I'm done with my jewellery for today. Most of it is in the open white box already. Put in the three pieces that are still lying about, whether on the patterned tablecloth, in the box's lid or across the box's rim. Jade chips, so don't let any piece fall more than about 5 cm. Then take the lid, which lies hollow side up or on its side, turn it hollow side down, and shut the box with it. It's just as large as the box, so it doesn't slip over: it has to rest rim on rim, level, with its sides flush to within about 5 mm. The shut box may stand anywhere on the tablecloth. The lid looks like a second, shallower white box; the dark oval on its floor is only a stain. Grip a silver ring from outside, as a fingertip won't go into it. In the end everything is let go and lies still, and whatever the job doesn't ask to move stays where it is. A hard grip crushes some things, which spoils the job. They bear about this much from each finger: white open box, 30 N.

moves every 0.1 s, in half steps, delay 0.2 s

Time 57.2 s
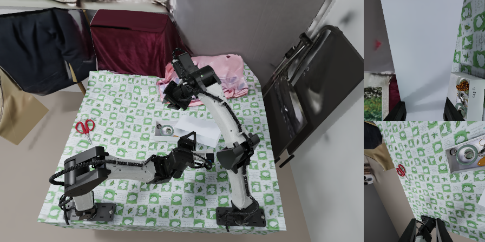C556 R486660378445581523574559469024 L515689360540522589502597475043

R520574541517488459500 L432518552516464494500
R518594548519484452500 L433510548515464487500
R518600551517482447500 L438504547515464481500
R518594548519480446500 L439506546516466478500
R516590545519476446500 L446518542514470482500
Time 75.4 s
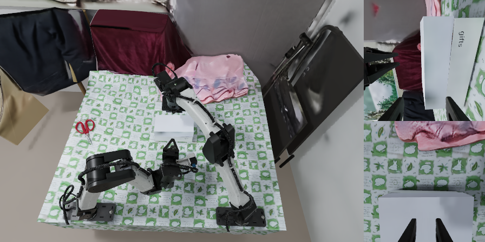C556 R494694396499592538600501499024 L493707361510510599500600490051

done
